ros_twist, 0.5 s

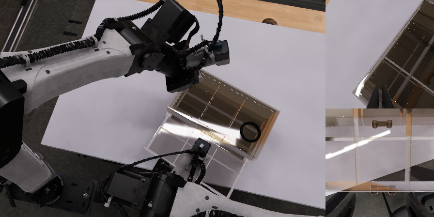R 78 -67 59, 34 -12 -93, -36 -93 -1, 74. L 313 -63 119, 19 -59 -78, -96 -30 -1, 6. Camera 14 -40 709, 33 7 -94, 20 -98 0

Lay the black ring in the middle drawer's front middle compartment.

right_twist: {linear: {x: 0.001, y: 0.000, z: 0.000}, angular: {x: 0.01, y: 0.00, z: -0.01}}
right_gripper: {position: 0.078}
left_twist: {linear: {x: -0.002, y: -0.001, z: 0.000}, angular: {x: 0.00, y: 0.00, z: 0.00}}
left_gripper: {position: 0.006}
